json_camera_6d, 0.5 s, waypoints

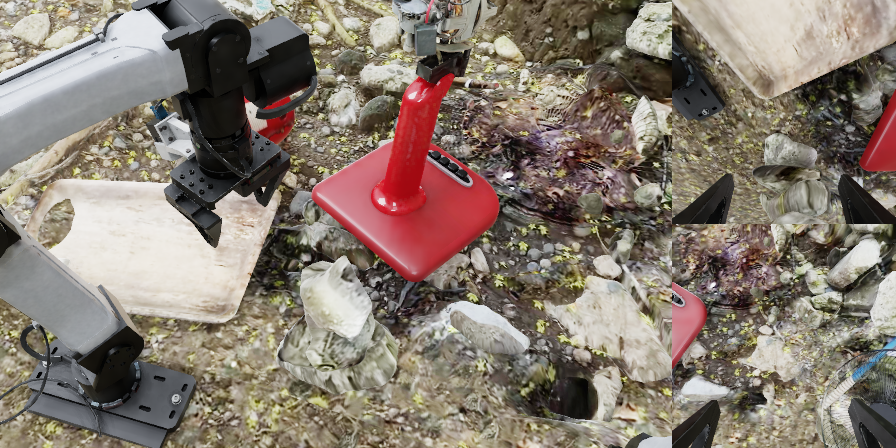R 419 -48 654, 12 18 98, 96 22 -15, 95. L -112 -9 755, 1 65 76, 66 -58 48, 77. Camera 779, 0 -62 -79
{"right": {"position": [0.419, -0.048, 0.654], "rotation": [0.240, -0.960, 0.146, 0.964, 0.217, -0.154], "gripper": 0.095}, "left": {"position": [-0.112, -0.009, 0.755], "rotation": [-0.750, -0.499, 0.434, 0.662, -0.578, 0.478], "gripper": 0.077}}

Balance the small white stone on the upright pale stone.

{"right": {"position": [0.419, -0.048, 0.654], "rotation": [0.239, -0.960, 0.146, 0.964, 0.217, -0.154], "gripper": 0.095}, "left": {"position": [-0.303, -0.002, 0.815], "rotation": [-0.992, -0.124, 0.016, 0.110, -0.802, 0.587], "gripper": 0.076}}
